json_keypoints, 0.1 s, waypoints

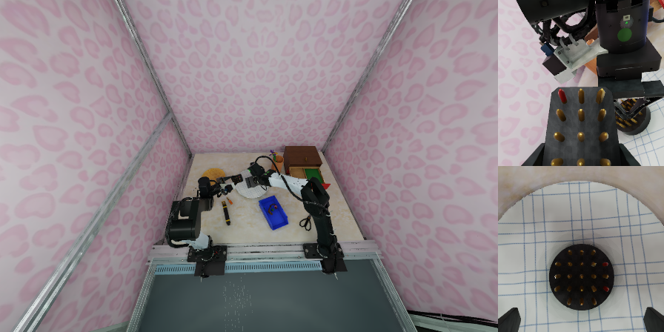R 411 42 85, 54 19 -82, 34 -94 0, 92. L 353 172 174, 56 -82 -12, -61 -32 -72, 48. Camera -134 87 887, 64 -1 -77, -2 -100 -1
{"right": {"points": [345.9, 18.4, 183.4, 391.8, 94.6, 85.2, 429.5, -11.2, 84.9]}, "left": {"points": [285.7, 270.0, 188.0, 332.2, 161.0, 149.1, 373.9, 182.3, 198.2]}}

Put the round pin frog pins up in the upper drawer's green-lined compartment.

{"right": {"points": [363.6, 25.9, 158.3, 409.3, 102.8, 60.2, 447.5, -4.1, 59.9]}, "left": {"points": [286.3, 271.1, 187.6, 335.3, 163.3, 153.5, 370.1, 181.0, 193.8]}}
